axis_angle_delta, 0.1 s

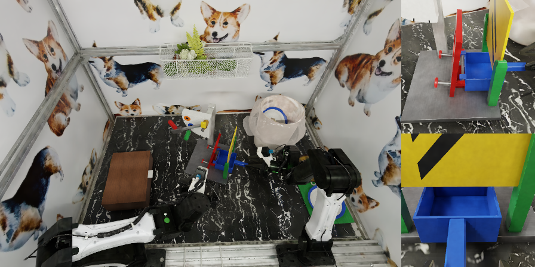R 370 -160 67, 37 90 -22, 93 -37 2, 44. L 212 56 201, 86 -36 -37, -38 -92 0, 91. Camera -128 69 894, 63 -1 -77, -3 -100 -1

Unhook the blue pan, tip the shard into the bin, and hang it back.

right position: -2.0 -2.4 2.7; rotation: 0.35 0.61 0.71 1.9; gripper: 4.5
left position: 0.1 0.4 0.3; rotation: 0.24 -0.21 0.95 1.5; gripper: 9.2
